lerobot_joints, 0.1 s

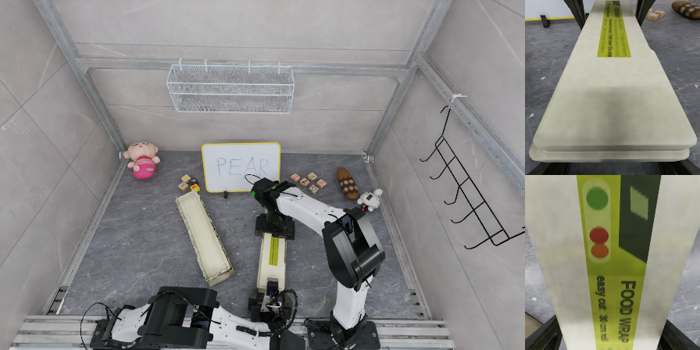R joints 35 105 77 -61 0 41, 275 -109 74, 0 1 -100, -11 -99 -1, 79. L joints -96 131 79 -41 -66 -92, 116 -98 27, 91 -8 -41, -9 -100 0, 79. Camera -119 -53 869, 64 -2 -77, 0 -100 2
{"right_j1.pos": 35.0, "right_j2.pos": 105.4, "right_j3.pos": 77.1, "right_j4.pos": -61.0, "right_j5.pos": -0.1, "right_j6.pos": 40.6, "right_grip.pos": 85, "left_j1.pos": -95.9, "left_j2.pos": 131.0, "left_j3.pos": 78.7, "left_j4.pos": -40.8, "left_j5.pos": -66.4, "left_j6.pos": -92.5, "left_grip.pos": 85}

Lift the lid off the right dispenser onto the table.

{"right_j1.pos": 34.5, "right_j2.pos": 103.9, "right_j3.pos": 80.3, "right_j4.pos": -67.8, "right_j5.pos": -0.1, "right_j6.pos": 39.1, "right_grip.pos": 59, "left_j1.pos": -95.9, "left_j2.pos": 131.0, "left_j3.pos": 78.7, "left_j4.pos": -40.8, "left_j5.pos": -66.4, "left_j6.pos": -92.5, "left_grip.pos": 76}
